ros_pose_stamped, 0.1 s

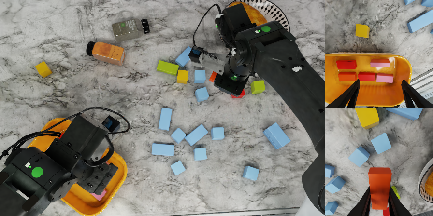R 388 -184 75, 7 0 -100, 86 -50 6, 28. L 197 149 107, 12 -10 -99, -61 -79 1, 76. Camera 152 -3 749, 25 -1 -97, -6 -100 0
right_pose: {position: {x: 0.3880, y: -0.1839, z: 0.0754}, orientation: {x: 0.867, y: 0.498, z: 0.029, w: 0.016}}
right_gripper: {position: 0.0284}
left_pose: {position: {x: 0.1973, y: 0.1493, z: 0.1071}, orientation: {x: 0.944, y: -0.319, z: 0.076, w: 0.028}}
left_gripper: {position: 0.0762}

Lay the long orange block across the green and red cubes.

right_pose: {position: {x: 0.3829, y: -0.2172, z: 0.0852}, orientation: {x: 0.785, y: 0.617, z: 0.042, w: 0.027}}
right_gripper: {position: 0.0000}
left_pose: {position: {x: 0.1970, y: 0.1494, z: 0.1070}, orientation: {x: 0.944, y: -0.319, z: 0.075, w: 0.028}}
left_gripper: {position: 0.0767}
